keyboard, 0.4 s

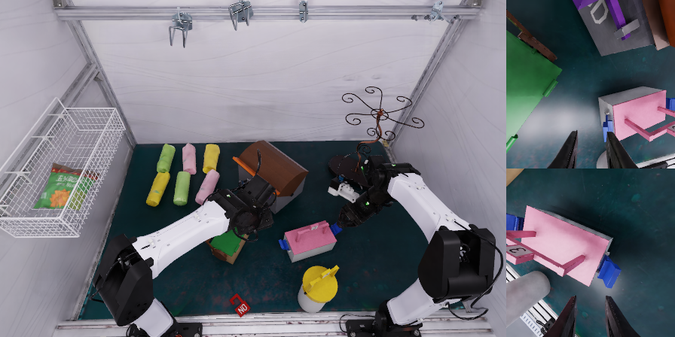R 280 740 419, -40 92 -1, 73 33 60, 28. L 25 724 408, 30 88 36, 91 -38 15, 28. Camera 875, 0 76 65, 100 0 0

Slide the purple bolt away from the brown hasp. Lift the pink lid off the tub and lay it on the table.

R> a4 r14 s2 i4 q13 j2 x1 L> a35 r12 w17 i3 e1 j1 x1
